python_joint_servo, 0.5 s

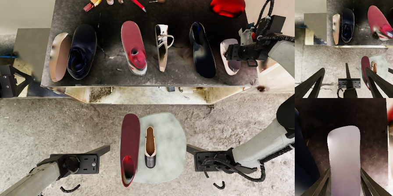R joints -14 122 90 -34 -2 -9, 483 -426 54, 41 -7 -91, -8 -100 3, 64. L joints 12 76 97 -85 5 11, 267 351 314, 45 0 -89, -1 -100 0, 94. Camera 135 2 638, 23 -1 -97, -2 -100 1
right.servo_j([-0.249, 2.121, 1.563, -0.591, -0.034, -0.163])
right.gripper.move(0.064)
left.servo_j([0.211, 1.329, 1.701, -1.482, 0.095, 0.197])
left.gripper.move(0.094)

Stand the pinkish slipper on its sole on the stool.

right.servo_j([-0.270, 2.071, 1.652, -0.761, -0.092, -0.161])
right.gripper.move(0.038)
